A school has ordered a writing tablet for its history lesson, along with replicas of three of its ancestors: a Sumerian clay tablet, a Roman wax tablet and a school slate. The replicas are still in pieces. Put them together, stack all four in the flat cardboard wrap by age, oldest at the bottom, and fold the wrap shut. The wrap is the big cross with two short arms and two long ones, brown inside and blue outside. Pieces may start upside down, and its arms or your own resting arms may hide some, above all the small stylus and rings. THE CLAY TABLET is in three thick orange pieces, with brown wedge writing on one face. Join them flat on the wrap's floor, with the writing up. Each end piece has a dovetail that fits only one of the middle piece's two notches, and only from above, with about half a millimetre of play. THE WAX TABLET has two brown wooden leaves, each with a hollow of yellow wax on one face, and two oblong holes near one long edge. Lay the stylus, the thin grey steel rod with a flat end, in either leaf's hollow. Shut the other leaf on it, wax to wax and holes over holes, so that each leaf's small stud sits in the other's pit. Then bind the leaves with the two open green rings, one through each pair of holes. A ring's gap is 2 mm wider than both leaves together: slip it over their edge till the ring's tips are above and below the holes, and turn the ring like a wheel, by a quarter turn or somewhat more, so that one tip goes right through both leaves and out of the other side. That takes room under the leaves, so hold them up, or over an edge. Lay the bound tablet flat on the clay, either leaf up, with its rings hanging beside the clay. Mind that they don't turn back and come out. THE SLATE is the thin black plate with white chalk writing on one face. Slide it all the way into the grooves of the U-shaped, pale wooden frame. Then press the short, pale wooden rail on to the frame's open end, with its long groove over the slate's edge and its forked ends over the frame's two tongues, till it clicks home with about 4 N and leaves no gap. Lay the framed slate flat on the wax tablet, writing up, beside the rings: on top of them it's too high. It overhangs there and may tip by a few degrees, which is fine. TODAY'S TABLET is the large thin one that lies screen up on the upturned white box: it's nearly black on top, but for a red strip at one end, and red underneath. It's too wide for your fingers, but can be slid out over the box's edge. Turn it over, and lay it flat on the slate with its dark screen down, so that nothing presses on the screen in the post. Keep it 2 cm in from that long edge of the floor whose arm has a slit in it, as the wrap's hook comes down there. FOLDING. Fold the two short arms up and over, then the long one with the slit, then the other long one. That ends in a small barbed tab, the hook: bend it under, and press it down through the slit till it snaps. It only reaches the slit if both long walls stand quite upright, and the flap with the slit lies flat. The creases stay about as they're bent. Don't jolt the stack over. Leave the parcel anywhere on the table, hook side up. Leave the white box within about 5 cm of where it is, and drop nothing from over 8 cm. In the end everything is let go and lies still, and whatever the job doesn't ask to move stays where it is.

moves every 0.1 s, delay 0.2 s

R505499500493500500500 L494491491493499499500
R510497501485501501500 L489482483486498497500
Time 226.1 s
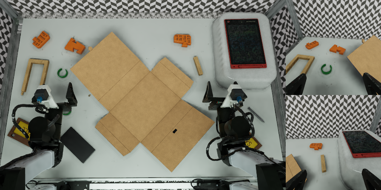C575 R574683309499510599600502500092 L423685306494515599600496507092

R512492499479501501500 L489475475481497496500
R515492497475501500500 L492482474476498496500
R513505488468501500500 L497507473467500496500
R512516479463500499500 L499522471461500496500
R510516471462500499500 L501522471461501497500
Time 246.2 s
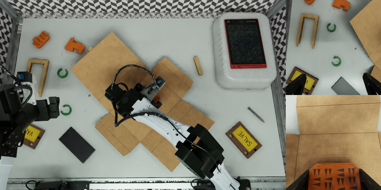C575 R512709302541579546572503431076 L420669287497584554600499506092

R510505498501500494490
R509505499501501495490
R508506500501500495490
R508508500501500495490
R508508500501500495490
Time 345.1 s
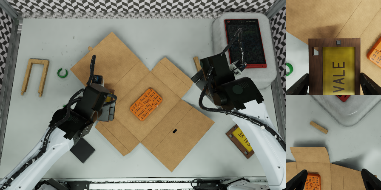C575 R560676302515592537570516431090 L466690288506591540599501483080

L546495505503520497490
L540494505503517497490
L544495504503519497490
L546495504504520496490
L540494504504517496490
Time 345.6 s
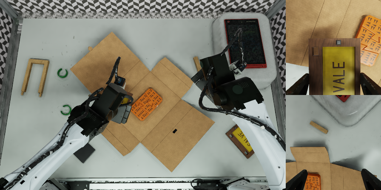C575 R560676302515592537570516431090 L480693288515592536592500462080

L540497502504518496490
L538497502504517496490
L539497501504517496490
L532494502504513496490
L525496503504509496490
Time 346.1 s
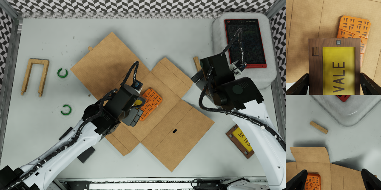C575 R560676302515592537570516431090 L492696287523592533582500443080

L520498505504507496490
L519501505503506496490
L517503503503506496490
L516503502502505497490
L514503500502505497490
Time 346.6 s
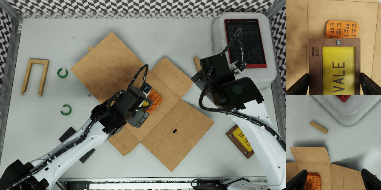C575 R560676302515592537570516431090 L497699288526591532577500436080

L513505499501504497490
L512506499501504498490
L511505499501504498490
L510503499501503498490
L508500498501502498490
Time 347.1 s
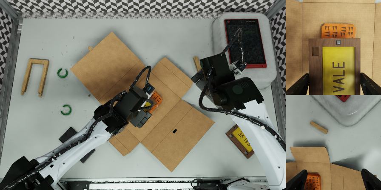C575 R560676302515592537570516431090 L499701288528590533575500434080

L508499499
L507499499
L506499499
L506499499
L506499499
L506499499
L506499499
L506499499
L505499499
L504500499
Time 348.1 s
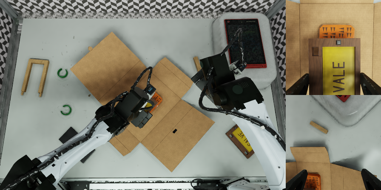C575 R560676302515592537570516431090 L500701288529590533574500433080

L502500499
hold
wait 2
L507503507
L512505513499501500490
L514505517
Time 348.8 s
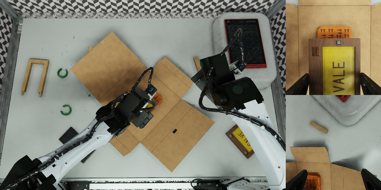C575 R560676302515592537570516431090 L501701288530589533574500432080

L513501517
L510499513502501498490
L508500511502501498490
L508500511502500498490
L506500510502500498490
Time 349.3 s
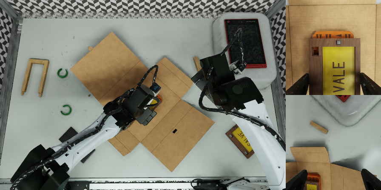C575 R560676302515592537570516431090 L504707290529591530572499431080

L506499509503500497490
L504500508502500498490
L503503506
L501503505
L500502504
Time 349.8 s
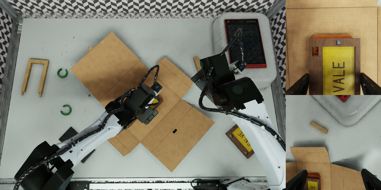C575 R560676302515592537570516431090 L506708292531590531572499431080

L499501503
L499501502
L499501502
L499501502
L499501502
L499501502
L499501501
L499501501
hold
L499501501
L499501501
L499501501500499500514
L499501501500499500513
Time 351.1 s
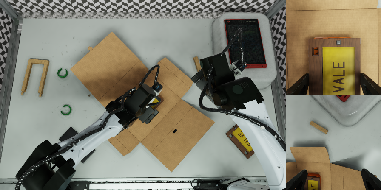C575 R560676302515592537570516431090 L506708293531589532572499431080

L499501501500499500510
hold
L499498501
L499498501
L499498501
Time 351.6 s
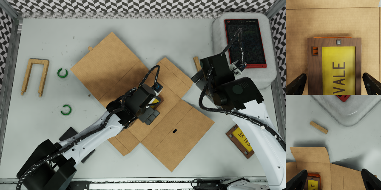C575 R560676302515592537570516431090 L506709293531589532572499431091

L499498501
L499499501
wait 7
R511504500496493498495 L495488496
R522508500493487495495 L491477492
R531511499490481494492 L486464487
R536515497488478494495 L483453483
R523513496489481496500 L486463486
R520514495489479496495 L490480489
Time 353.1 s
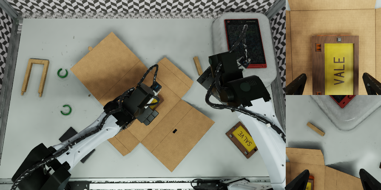C575 R568677303515593534579509439081 L504702291532589533572499431091

R521515494488477497495 L493495492498500502500
R527516492488475497492 L494499494498500502500
R533518490487474498494 L496498496
R531519489488472499492 L496498496
R529518489488470500495 L497497496
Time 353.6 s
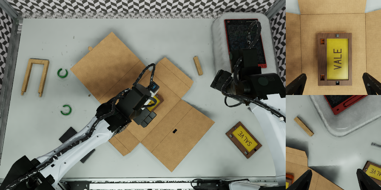C575 R580681302513596526591499458072 L502697289532589533572499431091

R528517487489469501492 L497497497
R527516487490469502494 L497497497
R525516485492469503491 L497497496
R524516485493469503494 L497497497
R523516483494468504492 L497497497
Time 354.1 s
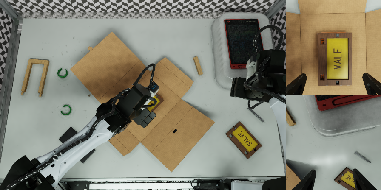C575 R594685299508598520599495488059 L502697289532589533572499431091

R523515484495468505495 L497497497
R523515483496468505492 L497497497
R522515482497468506494 L497497497
R520514481498468507491 L497497497
R519513480500468507494 L498496498
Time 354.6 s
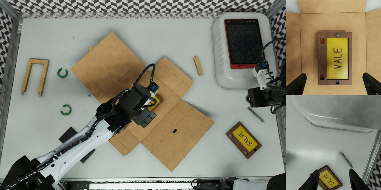C575 R607689294501599516598496520047 L502697289532589532572499431091

R517512479501468507491 L499496499
R515512478502468507494 L499495499
R512512480503470507492 L500495500
R508513482504472507494 L500495500
R505512484504476507500 L500495500
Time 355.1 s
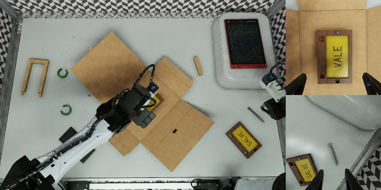C575 R619692287494599516586497550033 L502698288531590531572499431091

R499513490503482507500 L500495500
R496514495503487506500 L500495500
R492515498502491506500 L500495500
R493514499502494506500 L500497500
R495513499502496505500
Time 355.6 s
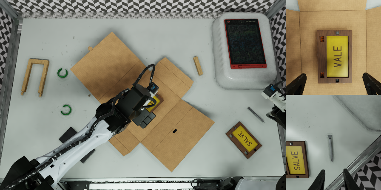C575 R621696283488598516574498567030 L502697288531589532572499431091

R496513499502498505500
R495513499501498505500
R495510499501499505500
R495507499501499505500
R495505498501499505500
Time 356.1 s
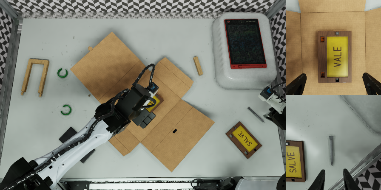C575 R622699283487598517572498569030 L502696288532589532572499431091

R494504498501500505500
R494504498500500505500
R493504498500500505500
R494504498500500506500
R494503498500500505500
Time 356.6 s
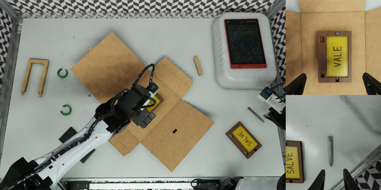C575 R622700283487598517572497570030 L502696288531589532572499431091

R493503498500500505500
R494503498500500505500
R494503498500500505500
R494503498500500505500
R494503498500500505500
R492514499500500505500
R491522500500499505500
R492523500500499504500
R494520503
R496516505
R497515505
